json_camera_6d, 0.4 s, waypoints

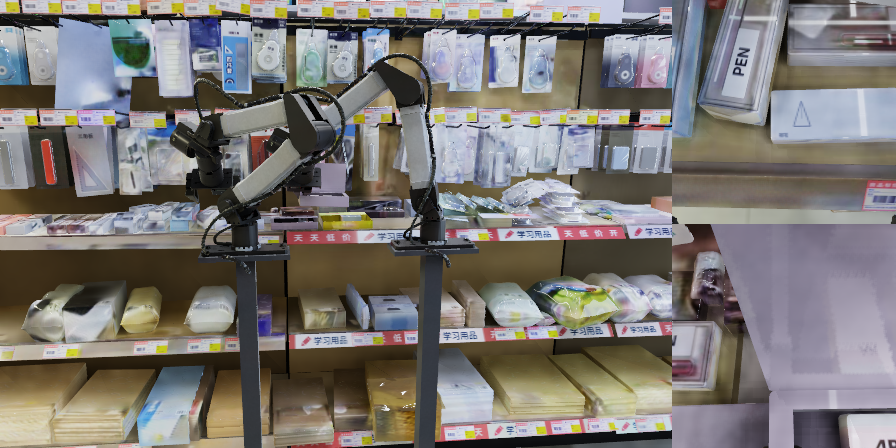R -101 -84 1458, -12 52 85, 99 2 13, 9. L -317 -65 1351, -8 57 82, 99 -2 12, 92. Camera 329, 0 -98 -22
{"right": {"position": [-0.101, -0.084, 1.458], "rotation": [-0.045, -0.856, 0.516, 0.992, 0.023, 0.126], "gripper": 0.009}, "left": {"position": [-0.317, -0.065, 1.351], "rotation": [-0.084, -0.821, 0.565, 0.993, -0.021, 0.117], "gripper": 0.092}}

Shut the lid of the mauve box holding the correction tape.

{"right": {"position": [-0.144, -0.080, 1.454], "rotation": [-0.072, -0.858, 0.509, 0.995, -0.025, 0.098], "gripper": 0.000}, "left": {"position": [-0.366, -0.069, 1.335], "rotation": [-0.132, -0.827, 0.546, 0.984, -0.043, 0.173], "gripper": 0.092}}
